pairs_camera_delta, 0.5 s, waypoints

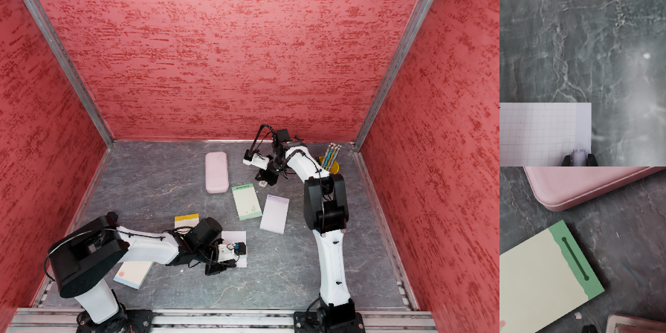R 33 46 1004, -56 42 72, 27 -73 63, 0. L -57 322 856, 64 49 60, 3 76 -65, 8. Camera 884, 2 -63 -77

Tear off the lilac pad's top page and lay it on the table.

R: position x=+0 y=+0 z=+0 | L: position x=+2 y=-24 z=-18 rotation rx=+0.6 ry=-0.9 rz=-2.2 grip=+15
